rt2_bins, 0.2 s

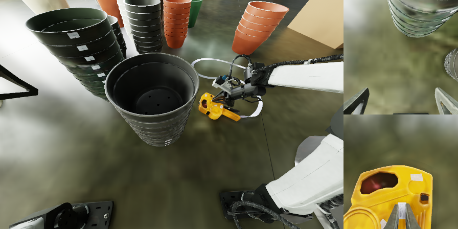R 438 -270 51, 29 59 -75, 89 -45 -1, 10. L 275 330 300, 48 -1 -88, -3 -100 0, 94. Camera 112 -5 456, 51 -5 -86, -5 -100 3

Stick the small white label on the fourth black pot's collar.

0 137 127 137 127 121 128 237 128 128 128 128 128 128 0
